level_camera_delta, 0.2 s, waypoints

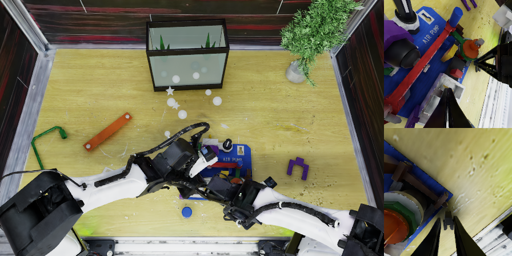R 156 836 119, 13 99 11, 62 1 -78, 24. L 39 809 189, 64 77 1, 45 -36 -82, 0. Camera 857, 1 91 42, 100 -1 0

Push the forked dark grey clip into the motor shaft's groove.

R504507499499500499499 L482520488494499510500
